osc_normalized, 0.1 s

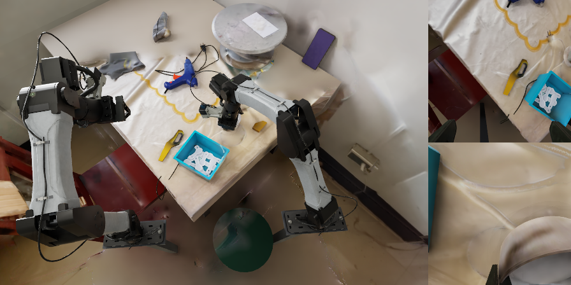R 372 -36 57, -1 13 -99, 95 -32 -5, 4. L 297 308 298, 46 -19 -87, -4 -98 19, 92. Camera -121 28 870, 47 -1 -88, -7 -100 -2

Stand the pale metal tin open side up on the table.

[-0.004, 0.008, -0.014, -0.019, 0.008, 0.000, 1.00, -0.013, 0.028, 0.011, 0.032, -0.012, 0.001, -1.00]
